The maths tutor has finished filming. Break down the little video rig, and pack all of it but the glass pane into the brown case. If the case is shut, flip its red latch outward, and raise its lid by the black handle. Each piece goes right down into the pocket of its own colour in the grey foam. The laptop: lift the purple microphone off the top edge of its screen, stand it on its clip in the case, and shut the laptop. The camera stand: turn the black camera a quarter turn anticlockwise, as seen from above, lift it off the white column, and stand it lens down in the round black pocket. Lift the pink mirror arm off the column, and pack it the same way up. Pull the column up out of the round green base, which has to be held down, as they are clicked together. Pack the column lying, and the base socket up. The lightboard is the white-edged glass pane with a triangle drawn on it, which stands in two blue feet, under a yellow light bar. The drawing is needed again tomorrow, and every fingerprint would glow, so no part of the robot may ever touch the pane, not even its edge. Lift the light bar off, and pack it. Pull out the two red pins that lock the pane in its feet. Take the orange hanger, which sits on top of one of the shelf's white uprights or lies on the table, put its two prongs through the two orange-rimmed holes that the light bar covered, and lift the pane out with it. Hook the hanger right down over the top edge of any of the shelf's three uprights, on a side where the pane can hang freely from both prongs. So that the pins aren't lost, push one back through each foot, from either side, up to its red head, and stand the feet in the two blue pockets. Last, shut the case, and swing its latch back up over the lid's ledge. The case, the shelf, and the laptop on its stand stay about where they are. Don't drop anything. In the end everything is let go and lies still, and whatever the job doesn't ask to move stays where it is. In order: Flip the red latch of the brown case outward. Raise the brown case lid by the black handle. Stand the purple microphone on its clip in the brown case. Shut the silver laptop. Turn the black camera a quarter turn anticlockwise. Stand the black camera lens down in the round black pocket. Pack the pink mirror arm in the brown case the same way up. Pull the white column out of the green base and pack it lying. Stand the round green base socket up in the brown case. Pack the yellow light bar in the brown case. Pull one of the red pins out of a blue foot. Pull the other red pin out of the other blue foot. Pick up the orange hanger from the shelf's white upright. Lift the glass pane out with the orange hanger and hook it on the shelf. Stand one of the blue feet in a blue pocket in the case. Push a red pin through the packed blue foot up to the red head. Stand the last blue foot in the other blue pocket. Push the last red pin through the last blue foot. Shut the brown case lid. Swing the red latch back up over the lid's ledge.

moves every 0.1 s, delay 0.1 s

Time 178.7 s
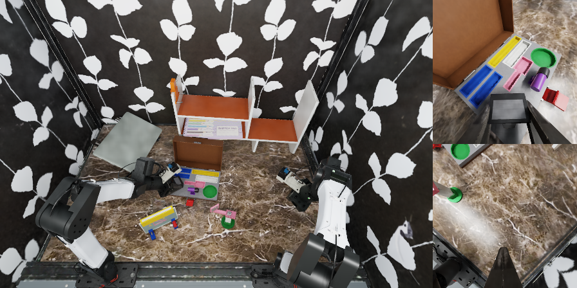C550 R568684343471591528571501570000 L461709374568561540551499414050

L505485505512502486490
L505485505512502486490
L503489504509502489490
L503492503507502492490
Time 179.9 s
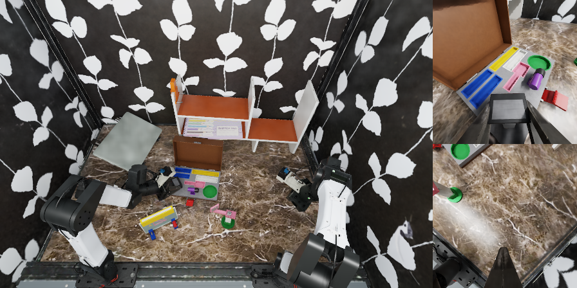C550 R568684343471591528571501570000 L460709373577545545550500413050

L501503498
L500503498
L500503498
L500503499
L500503498
L500502499499500500515
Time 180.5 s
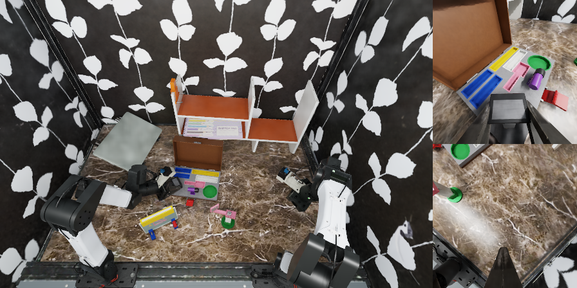C550 R568684343471591528571501570000 L460709373578544545550500413050

L499502499500500501515
L499502499500500501514
L501495501
L503488505505501498500
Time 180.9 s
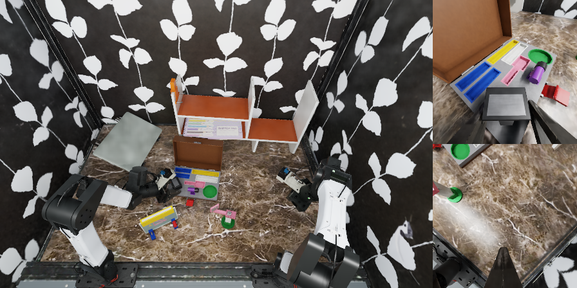C550 R568684343471591528571501570000 L459713371576548543551497414064

L503488505505501498500
L503488505505501498500
L503489505505501498500
L502490504504501499500
L502491503503501499500
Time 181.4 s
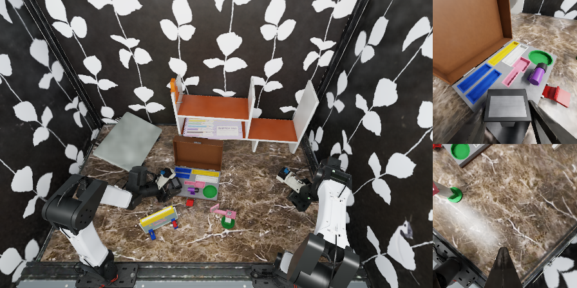C550 R568684343471591528571501570000 L459712372576547544551499414064

L502493502
L502494501
L501496501
L501497501
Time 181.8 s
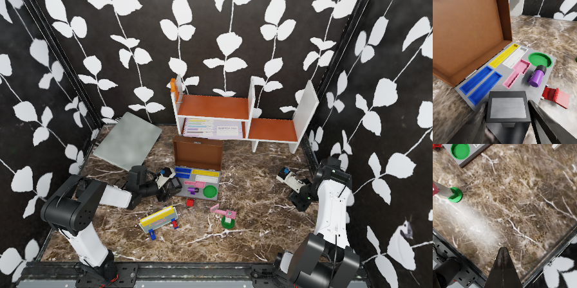C550 R568684343471591528571501570000 L459710372576546545551500414064

hold
hold
hold
hold
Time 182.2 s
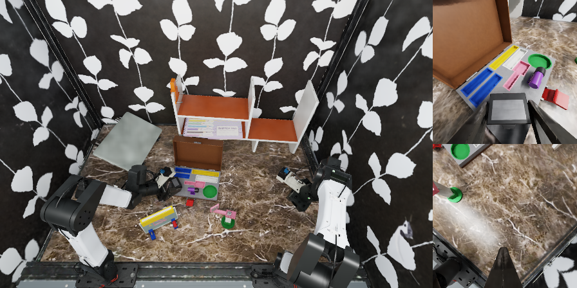C550 R568684343471591528571501570000 L459710373577545545550500414064

L492506490492498503500
L485510481485497506500
L484499481483496509500
L485491484482494513500
L497481489484493517500
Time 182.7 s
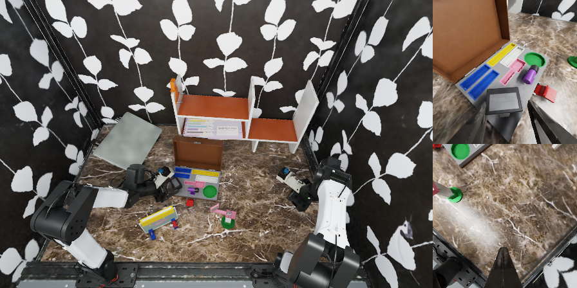C550 R568684343471591528571501570000 L457706370575551542551496414064

L507476491484493520500
L519482482482494523500
L521489476480493525500
L517499468480492525500
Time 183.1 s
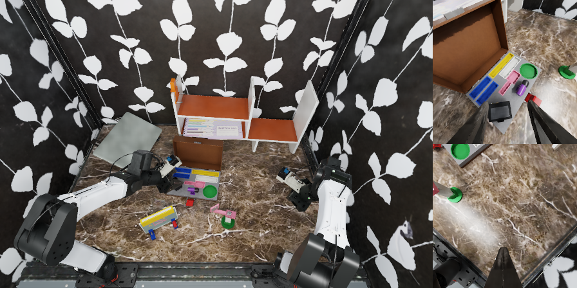C550 R568684343471591528571501570000 L465691370567563540552499414064

L511503465481491524500
L504508468483491522500
L504508469485492521470
L507508469486493520470
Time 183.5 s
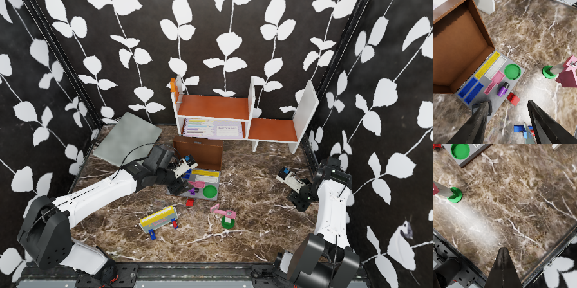C550 R568684343471591528571501570000 L475684360555577532552499415059

L510509469487494520480
L513508469488495519500
L514508470490496518500
L513508471491496517500
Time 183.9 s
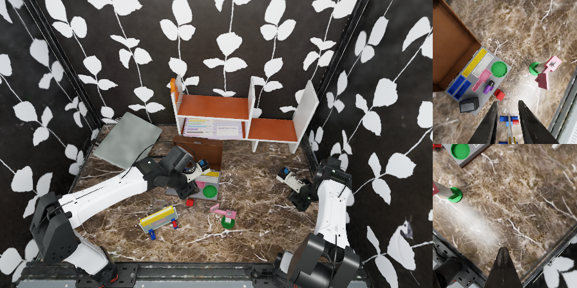C550 R568684343471591528571501570000 L484680351545586525551498414034

L510511471490496519500
L507513474490495520500
L503515477491494520500
L496517482492494518500
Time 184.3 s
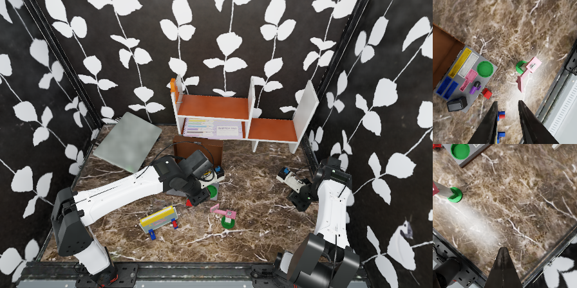C550 R568684343471591528571501570000 L493678342537591517549497413034

L495516487494494516500
L496515492495495514500
L499514494496496513500
L498515495497497512500
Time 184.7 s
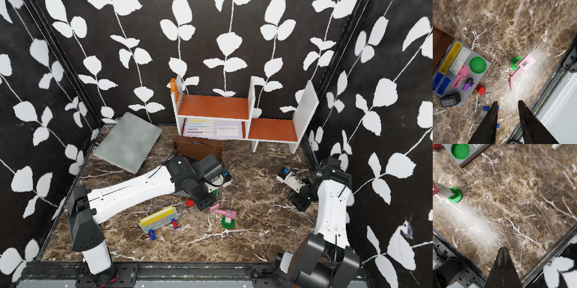C550 R568684343471591528571501570000 L496679338528595513550497413034

L497514495497497511500
L497514496497497511500
L498513497498497511500
L499514497498497510500
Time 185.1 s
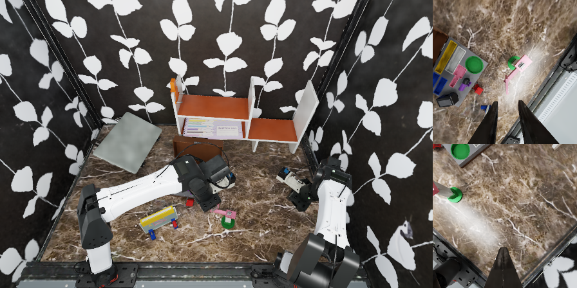C550 R568684343471591528571501570000 L499679336525596510550496413034

L495514497498497510500
L493514498499497509500
L492513500499497508500
L492513500500497508500
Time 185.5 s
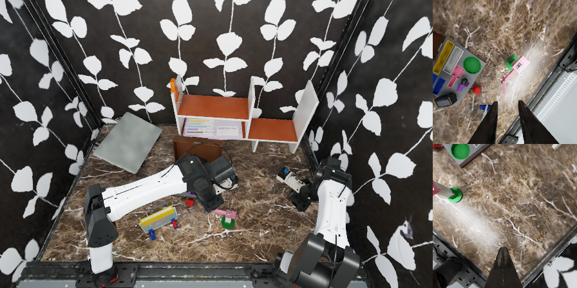C550 R568684343471591528571501570000 L500680335523597509550496414034

L492513500500497508500
L492513501500497508500
L494511501500498506500
L495507501500499504500
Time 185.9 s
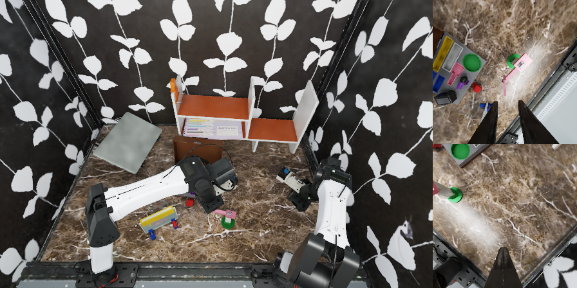C550 R568684343471591528571501570000 L499682335519598509551498414034

L497502501
hold
hold
hold
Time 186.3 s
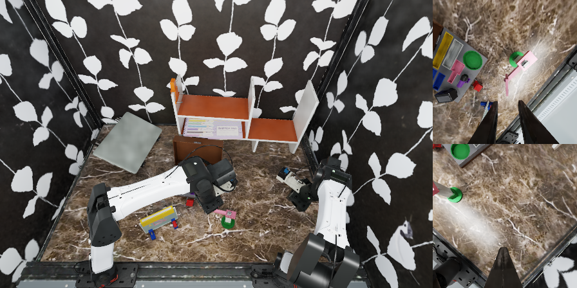C550 R568684343471591528571501570000 L498683335516598510552500415034

hold
L504508503500499498500
L506515505501499497500
L507518506501499496500
L507518506501499497500
L508513506501499496500
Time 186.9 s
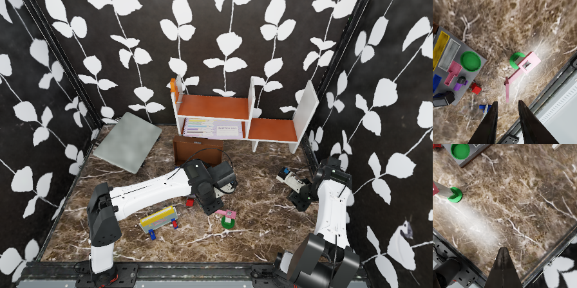C550 R568684343471591528571501570000 L499687336516598510552500415034

L508512505501500497500
L506514504
L504514503
L503512503
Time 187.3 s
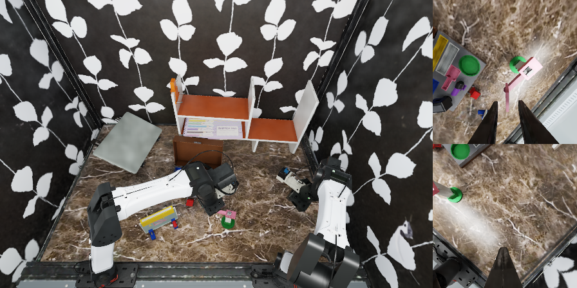C550 R568684343471591528571501570000 L500689337519598511552500415034

L502512502
L503512502
L502512502
L501511502
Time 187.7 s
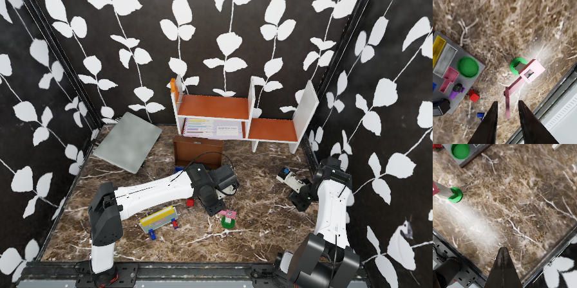C550 R568684343471591528571501570000 L501691337519597511552500415034

L501508502
L500507501
L500506501
L500506501
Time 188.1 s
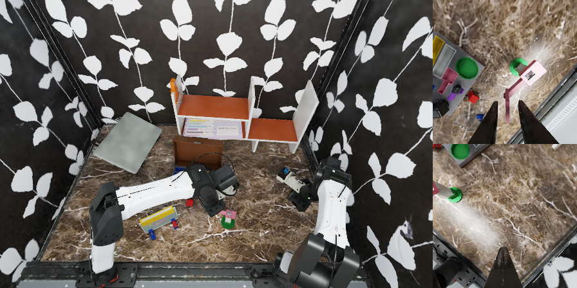C550 R568684343471591528571501570000 L501692337519597512552500415034

L500505501
L500504501
L499502501
hold
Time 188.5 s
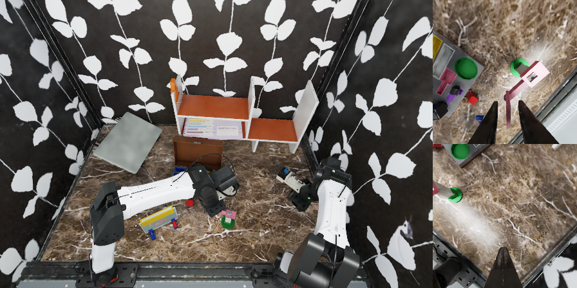C550 R568684343471591528571501570000 L501693338519598511553500415034

hold
hold
hold
L500499499500500499467
L500499499500500499467
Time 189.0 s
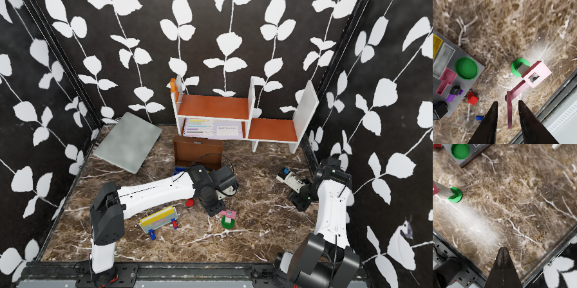C550 R568684343471591528571501570000 L501694338519598511553500415028

L500499499500500499480
L501497500
L500497500
L500497500
L500497500
L500497500
L500497500
L500497500
L500497500
L500498500
L500498500
L500498500
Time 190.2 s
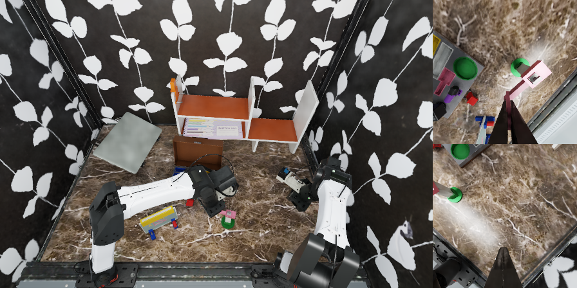C550 R568684343471591528571501570000 L501694338519598511553499415006

L500498500
L500498500
L501498500
L501498500
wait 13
L501495501
L501493501
L500488501
L500485500
L499483500
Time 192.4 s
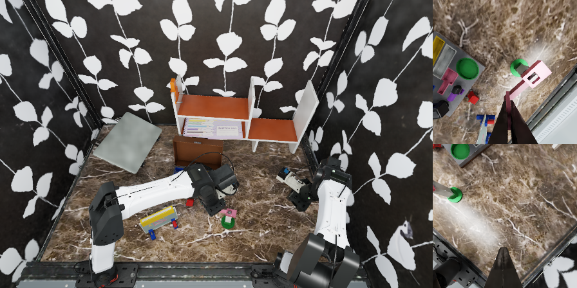C550 R568684343471591528571501570000 L502691338520597511553499415006

L499483499
L497491499
L496498498
L496503498
